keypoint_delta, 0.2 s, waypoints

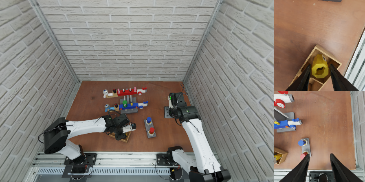R 211 654 369, 0 86 50, 100 0 0, 50. L -97 836 289, 26 96 7, 25 0 -97, 45. Camera 889, 0 77 64, 100 0 0

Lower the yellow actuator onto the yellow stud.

R500500500496500500505500500 L501503501497501503499501494
